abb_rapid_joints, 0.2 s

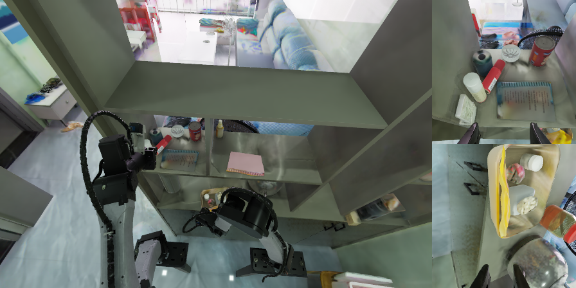R joints 66 123 39 5 30 -39, 196 -3 190, 52 -6 -85, 84 21 50, 23. L joints 19 52 66 -48 15 9, 275 276 617, 85 1 -53, 2 -100 1, 47. Camera -81 31 1127, 62 1 -79, 6 -100 3
T_ROB_R: MoveAbsJ [65.5,122.8,38.6,5.0,29.5,-38.5], vmax, fine, tool0;
T_ROB_R: g_MoveTo 22.9;
T_ROB_L: MoveAbsJ [18.7,51.6,65.6,-47.6,15.4,9.1], vmax, fine, tool0;
T_ROB_L: g_MoveTo 47.2;

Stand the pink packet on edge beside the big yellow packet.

T_ROB_R: MoveAbsJ [67.1,120.2,37.1,6.9,31.9,-37.3], vmax, fine, tool0;
T_ROB_R: g_MoveTo 23.9;
